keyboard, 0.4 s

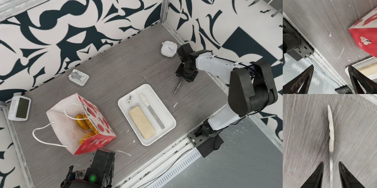R 241 715 344, 10 99 14, 85 -1 -53, 37. L -144 609 -131, -4 100 -1, 1 1 100, 83. Camera 747, -1 95 32, 100 1 0

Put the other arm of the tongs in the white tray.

R> f3
